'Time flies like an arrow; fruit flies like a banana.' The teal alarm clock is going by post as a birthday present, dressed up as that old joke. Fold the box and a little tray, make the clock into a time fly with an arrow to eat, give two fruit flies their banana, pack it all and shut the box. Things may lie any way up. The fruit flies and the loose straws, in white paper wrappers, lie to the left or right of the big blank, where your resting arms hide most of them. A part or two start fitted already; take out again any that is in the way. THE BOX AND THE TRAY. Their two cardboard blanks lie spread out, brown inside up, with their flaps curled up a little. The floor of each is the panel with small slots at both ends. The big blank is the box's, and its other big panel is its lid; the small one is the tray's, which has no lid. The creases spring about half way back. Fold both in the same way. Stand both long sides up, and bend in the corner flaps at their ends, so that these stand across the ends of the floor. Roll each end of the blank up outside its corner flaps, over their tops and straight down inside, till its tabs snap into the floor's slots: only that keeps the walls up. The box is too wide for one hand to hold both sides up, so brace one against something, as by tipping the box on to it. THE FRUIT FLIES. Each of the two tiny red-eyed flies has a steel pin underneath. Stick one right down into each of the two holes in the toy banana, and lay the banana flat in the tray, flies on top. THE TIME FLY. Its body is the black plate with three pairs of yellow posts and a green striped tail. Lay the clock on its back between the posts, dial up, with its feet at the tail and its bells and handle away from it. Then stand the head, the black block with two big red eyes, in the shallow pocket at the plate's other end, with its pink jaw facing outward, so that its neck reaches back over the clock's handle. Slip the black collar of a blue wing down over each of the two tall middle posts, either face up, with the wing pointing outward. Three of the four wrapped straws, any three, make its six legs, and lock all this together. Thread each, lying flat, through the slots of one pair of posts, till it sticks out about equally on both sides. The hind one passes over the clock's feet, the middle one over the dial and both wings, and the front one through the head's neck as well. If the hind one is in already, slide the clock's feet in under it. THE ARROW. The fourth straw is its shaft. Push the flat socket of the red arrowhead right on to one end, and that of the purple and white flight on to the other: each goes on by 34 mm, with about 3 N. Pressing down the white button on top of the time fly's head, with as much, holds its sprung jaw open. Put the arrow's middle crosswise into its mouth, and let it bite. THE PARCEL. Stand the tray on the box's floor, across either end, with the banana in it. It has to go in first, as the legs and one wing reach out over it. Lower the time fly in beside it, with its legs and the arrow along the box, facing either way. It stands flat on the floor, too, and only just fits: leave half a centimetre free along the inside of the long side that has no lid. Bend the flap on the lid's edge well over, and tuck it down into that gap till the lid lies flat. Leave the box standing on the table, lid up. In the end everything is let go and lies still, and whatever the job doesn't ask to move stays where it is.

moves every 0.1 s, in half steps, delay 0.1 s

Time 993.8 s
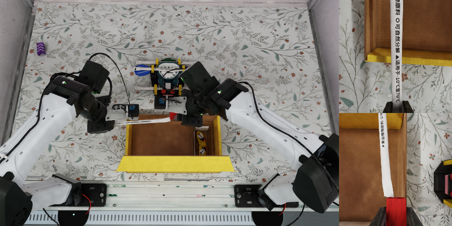C572 R505692312451587504502497600026 L458694306524597497506495400009

R468478484493490519500 L550490519511514476500
R468480484493490519500 L550490519511516476500
R468480482493490519500 L550488519512516475500
R468480482493490519500 L550490519512514475500
R468480482493490519500 L550490519512516475500
R468480482493490519500 L550490519512516475500
R468480484493490519500 L550490519512516475500
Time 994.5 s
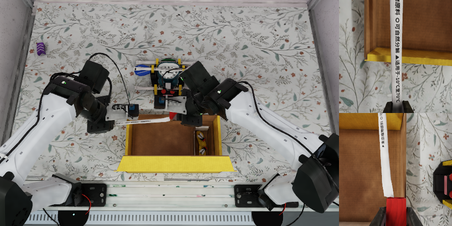C572 R505692312451587504501496600026 L458694306524597497506495400009

R470480484493490519500 L552490520514516475500
R471482485494492517500 L554488521514516475500
R473482488494492517500 L552488522514514475500
R473482488494492517500 L551488524514514475500
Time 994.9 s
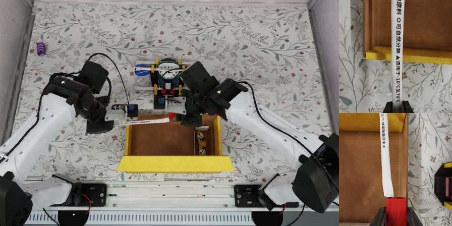C572 R505692312450586503501497600026 L457694306524597496506495400009

R473482488494492517500 L551488524514514475500
R473482488494492517500 L552488522514514475500
R475484488494492515500 L552488522514514475500
R475484488496492516500 L554488522514514475500
R478484491497494514500 L555486523512514473500
R478486491497494514500 L555486523512514473500
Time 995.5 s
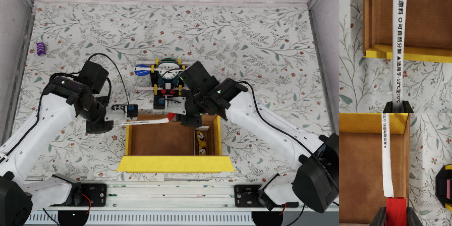C572 R504691311449586501500498600026 L457694306522597497507495400009

R479486492497494514500 L555486523512514473500
R479486492497494514500 L557486524512514473500
R479486492498494512500 L557486524513514471500
R479486492498496512500 L557486524513514471500
R479486492498496512500 L557486524513514471500
R479486492498496512500 L557486524513514471500
R479486492498494512500 L557486524513514471500
R479486492498494512500 L557486524512514473500
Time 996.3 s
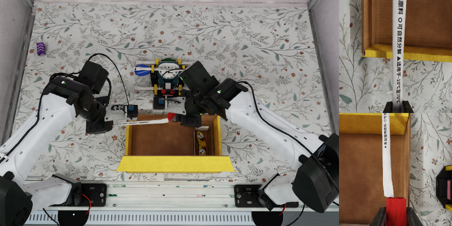C572 R504691311448586501500498600026 L456694305522597496506495400009

R479488492498496512500 L555486523512512473500
R479486494498496512500 L554486522512510473500
R479486494498496512500 L553486524511508472500
R479486494498494512500 L554486522511508472500
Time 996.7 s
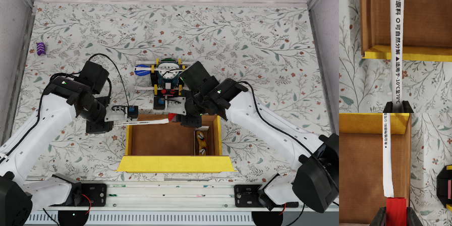C572 R504691311449586501499499600026 L457695306522597497504496400009

R479486494498494512500 L554484522511506472500
R478486496499496513500 L554484522510506474500
R490492498500498506500 L525492512505502487500
R498498499499500502500 L503498503501500498500
R500500500 L499500502500498500500
R511500500
R523500500
R535502498
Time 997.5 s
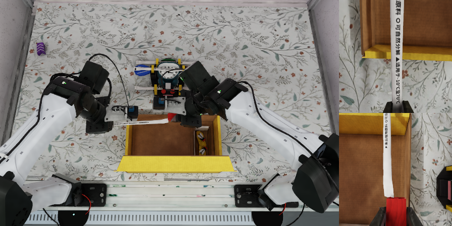C572 R504691311448585501499499600026 L456695306522598497503496400009

R544502497 L504500501
R544504495
R552508494499504491500
R555516491496504488500
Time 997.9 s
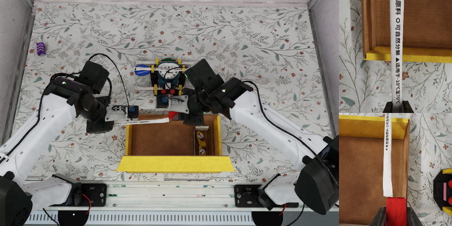C572 R504689312443583500497497600026 L457695306523597497503497400009

R560522488495504485500
R558522488495506485500
R559522486493506485500
R560522484493506485500
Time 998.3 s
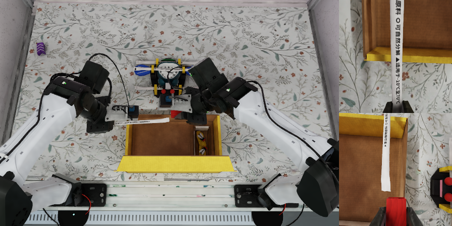C572 R506688312443582501496496600026 L457695306523597497503497400009

R563524485493506485500
R562526483491506484500
R556524481491506484500
R550524481491506484500
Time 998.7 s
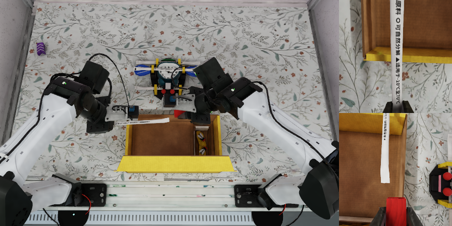C572 R509688313442582502496495600026 L457695306523597497503496400009

R548524482491506484500
R548524482491506484500
R545524483489508483500
R545524483489508483500
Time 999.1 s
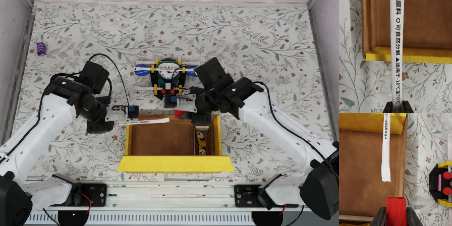C572 R509688313442582502496495600026 L457695306523597497503496400009

R545524483491508484500
R545524483490508486500
R545524483490508486500
R544524485490508486500
R544522485491508484500
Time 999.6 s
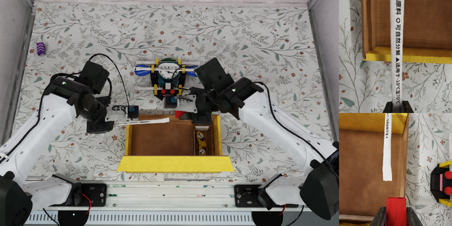C572 R509688312443582501496495600026 L457695306523597497503496400009

R544522487491508484500
R544522487491508484500
R544522487491508484500
R544522487491508484500
R544522487491508484500
R540522485493506485500
R532518489496504488500
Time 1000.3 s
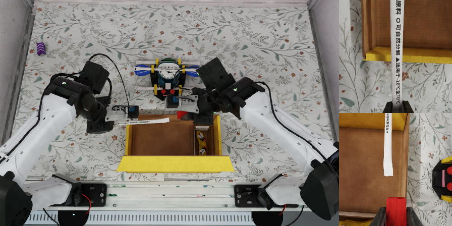C572 R511689312444583500497498600026 L457695306523597497503496400009

R520512493497502490500
R513508499500502494500
R513508501500502494500
R511506500500502494500
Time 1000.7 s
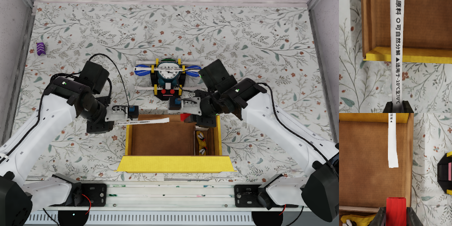C572 R513690310446584499498499600026 L457695306523597497503496400009

R511506500
R510506502
R510506502
R510506502
R510506502
R510506502
R510506502
R508506501
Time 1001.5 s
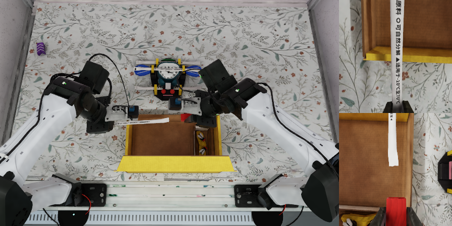C572 R514690310447585499498500600026 L457695306523597497503496400009

R506504500
R503502499
hold
hold
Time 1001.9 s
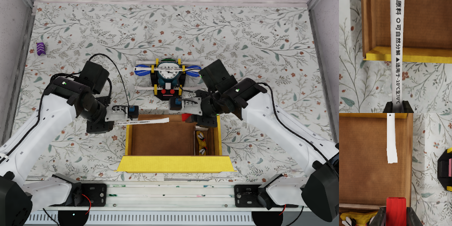C572 R515691311448586500499499600026 L457695306523597497503496400009

hold
R511478483500508504500 L506498502493502502500
R519456467501516509500 L512496502489506502500
R521446461501518509500 L515496506486506503500
R527462450499526513500 L521494508484506503500
R530492443495532513500 L521492506482506502500
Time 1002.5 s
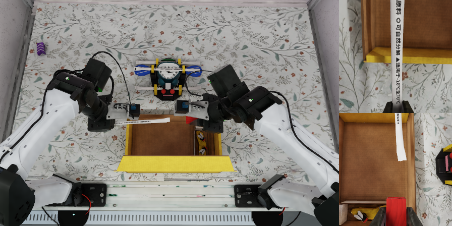C572 R518684306444583506504496600026 L458695307521597493503492400009

R533512442491532512500 L520492503482506502500
R517514461496528511500 L519494501482506502500
R502516484499522513500 L516494497483506500500
R497524490500518511500 L516494497483506500500
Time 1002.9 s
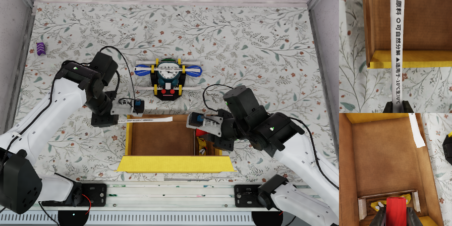C572 R524685297442581511517498599026 L460694308519597487501487401009

R497522497501516509500 L516494497485504499500
R492512499503512508500 L516496497488506498500
R490506503505510508500 L515496495488506498500
R490504503503508508500 L514496497489504496500
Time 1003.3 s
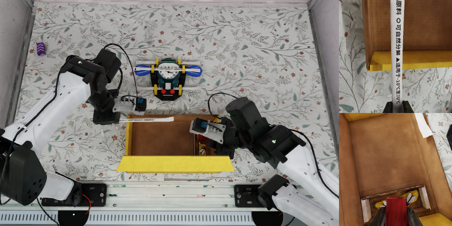C572 R526690293441579515525500597026 L461694308517597482501482402009

R492502505503506508500 L520494499486506497500
R489498507502504505500 L523494500481508499500
R488496508502504505500 L523494500479508499500
R488494508 L519496496484506498500
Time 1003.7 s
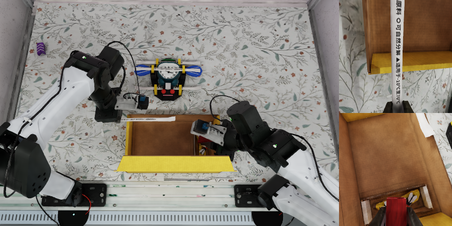C572 R526691293440578517527500596026 L462693309516596478500477403009

R489494507 L510496491486504497500
R489496507 L508496490491504496500
R489496507 L511496493493504497500
R489496507 L510498495493504495500
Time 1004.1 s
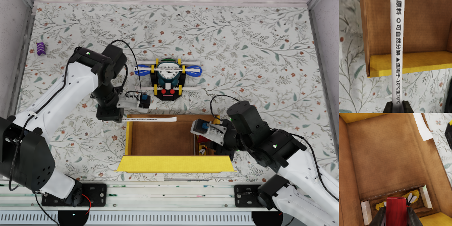C572 R526691293440578517528500596026 L463693309515595474500474404009

R490496505 L510498497493504495500
R490496505 L510498497493504495500
R492498505 L510498497493504495500
R492498503 L510498497493504495500
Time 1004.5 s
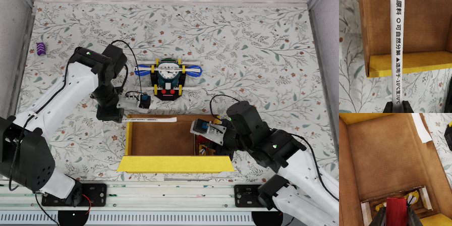C572 R526691293440578518528500596026 L463693309515595474499474404009

R494498504 L510498497493504495500
R494498504 L509498499494502498500
R494498504 L507498498
R494498504 L507498498
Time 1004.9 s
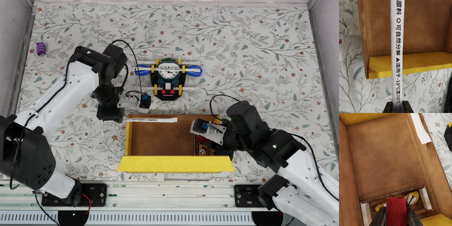C572 R526691293440578518528500596026 L463693309516595473498473404009

R494498504 L505500498
R494498504 L505500498
R494500504 L505500498
R495500502 L505500498
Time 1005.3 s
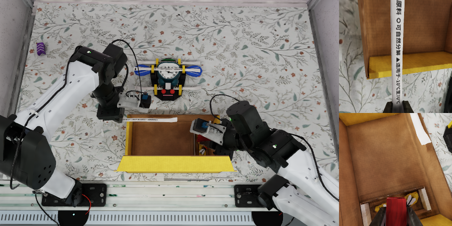C572 R525690293439577518528500596026 L463693309516595473498473404009

L505500498
L505500498
L505500498
L505500498
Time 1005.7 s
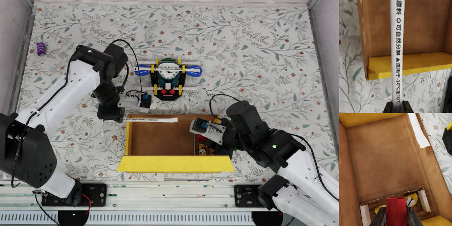C572 R525690294439577519528499596026 L464693309516594471498471404009

L503500499
hold
hold
hold
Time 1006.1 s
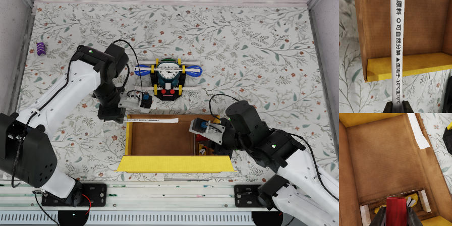C572 R525690294439577518528500596026 L464693308516594471498471404009

R489500511501500498500
R477500521500500496500
R478496519
R474484529503502497500
R473474531508502501500
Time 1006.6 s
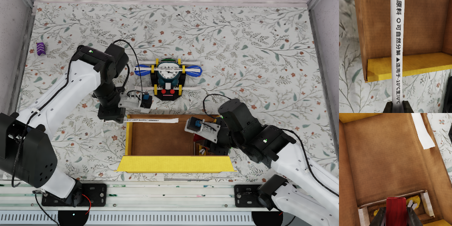C572 R523694294442580515528502596026 L464693309516594471498471404009

R470470534508502501500
R477476526506502502500
R481480523
R483478521506502502500
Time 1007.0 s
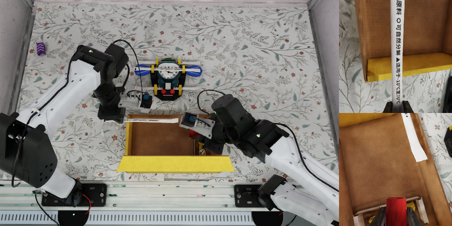C572 R520693297443581516528500596026 L464693309516594471498471404009

R481478523
R479478522506502500500
R478478524
R481478521
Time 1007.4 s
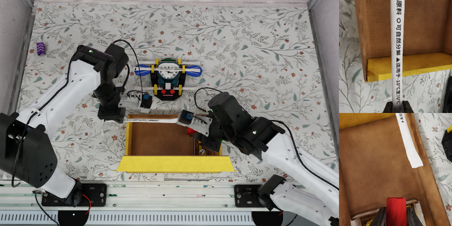C572 R518692299444581517529500596026 L464693309516594471498471404009

R487480518
R491480514
R492480510
R492480510
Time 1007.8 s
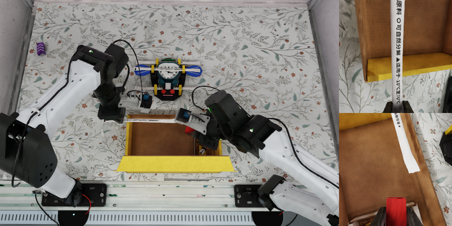C572 R517692300445582518529499596026 L464693309516594471498471404009

R492480510
R492480510
R492480510
R493484508
R496492505
hold
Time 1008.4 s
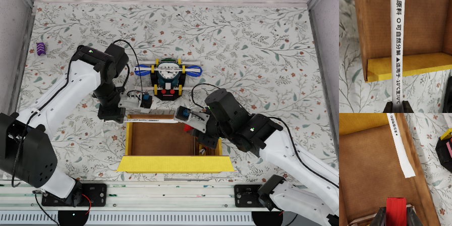C572 R516690302444580519529498596026 L464693309516594471498471404009

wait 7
R496504505499502502500
R490506509
R490506509
R490506509500504504500
R488504510502504507500
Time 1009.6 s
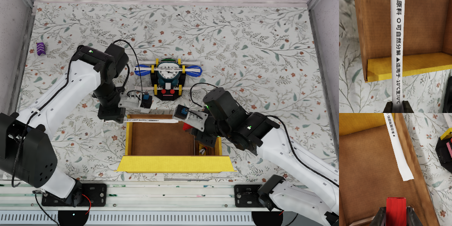C572 R515691303444581519530498595026 L464693309516594471498471404009

R488504510502504507500
R488512508500504504500
R491516507499504504500
R492518505
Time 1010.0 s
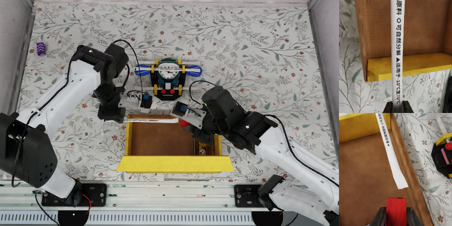C572 R513690305442578522532498595026 L464693309516594471498471404009

R497516503
R501516498
R503514497
R504514495
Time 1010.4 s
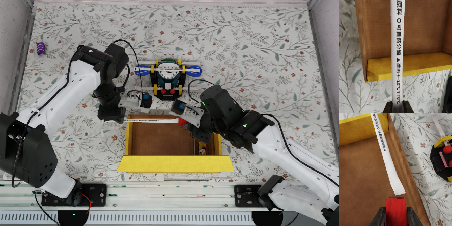C572 R512691306441578522533498594026 L464693309516594471498471404009

R505514493
R505514493
R505516493
R505516493
R505516493
R505516493
R505516493
R505514493
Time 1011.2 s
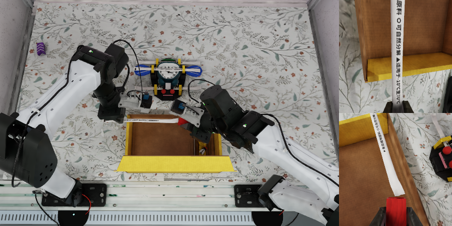C572 R512691306441577523534498594026 L464693309516594471498471404009

R504510495
R501504496
R501504498
R501504498
R503504499
R503504499
R503504497
R503502497
R503502499
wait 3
R501502503
R500502506
R496502509
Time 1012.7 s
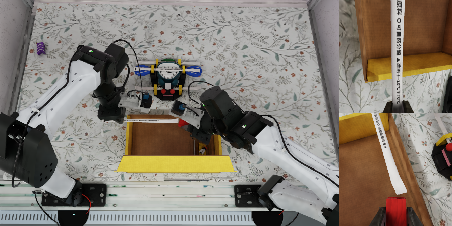C572 R512693306441578522534499594026 L464693309516594471498471404009

R493500512
R493494512
R494488511
R494484511504500506500
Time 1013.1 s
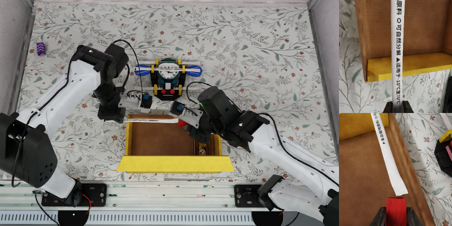C572 R512695306443580520534500594026 L464693309516594471498471404009

R494482511504500506500
R495484509504500506500
R496484509
R497486507
